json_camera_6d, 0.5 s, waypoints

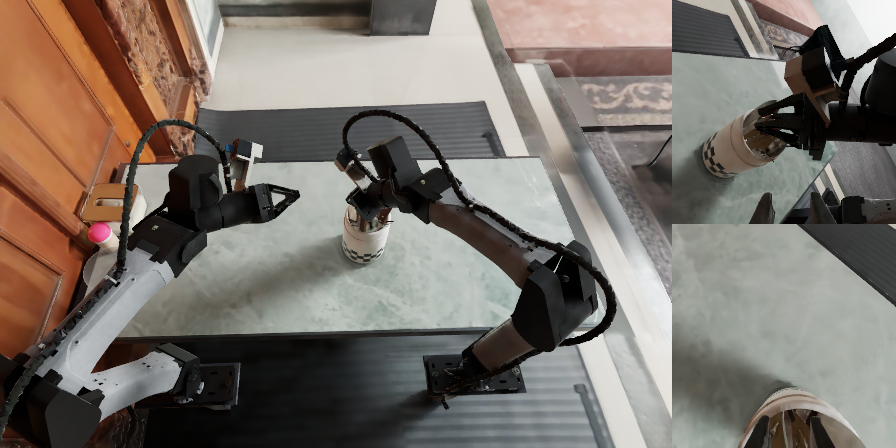R 40 -60 843, -49 -1 87, 67 -65 36, 25. L -85 -53 711, 79 -24 56, 57 -1 -82, 23. Camera 892, 1 -51 -86
{"right": {"position": [0.040, -0.060, 0.843], "rotation": [-0.563, -0.761, -0.322, 0.669, -0.649, 0.364], "gripper": 0.025}, "left": {"position": [-0.085, -0.053, 0.711], "rotation": [-0.204, -0.970, -0.133, 0.571, -0.007, -0.821], "gripper": 0.023}}

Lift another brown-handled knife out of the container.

{"right": {"position": [0.040, -0.061, 0.842], "rotation": [-0.567, -0.762, -0.312, 0.668, -0.647, 0.367], "gripper": 0.024}, "left": {"position": [-0.085, -0.053, 0.711], "rotation": [-0.205, -0.970, -0.134, 0.572, -0.007, -0.820], "gripper": 0.024}}
